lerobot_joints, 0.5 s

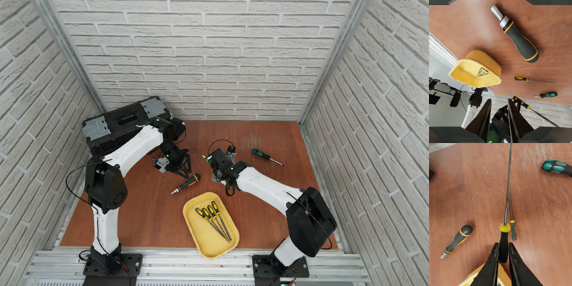R joints 41 90 64 -36 21 47, 323 -105 119, 54 1 -84, -16 -98 -12, 16. L joints -28 118 109 -84 32 -106, 302 48 157, -29 -45 -85, 95 -24 -20, 28. Camera -112 -55 888, 62 -1 -79, 1 -100 1
{"right_j1.pos": 41.5, "right_j2.pos": 90.3, "right_j3.pos": 63.7, "right_j4.pos": -35.8, "right_j5.pos": 20.8, "right_j6.pos": 47.3, "right_grip.pos": 17, "left_j1.pos": -28.0, "left_j2.pos": 117.7, "left_j3.pos": 108.7, "left_j4.pos": -83.5, "left_j5.pos": 31.6, "left_j6.pos": -106.1, "left_grip.pos": 30}

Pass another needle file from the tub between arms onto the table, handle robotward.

{"right_j1.pos": 26.4, "right_j2.pos": 106.7, "right_j3.pos": 68.7, "right_j4.pos": -42.9, "right_j5.pos": 4.4, "right_j6.pos": 26.3, "right_grip.pos": 0, "left_j1.pos": -52.5, "left_j2.pos": 109.4, "left_j3.pos": 92.1, "left_j4.pos": -73.3, "left_j5.pos": -7.9, "left_j6.pos": -111.2, "left_grip.pos": 31}
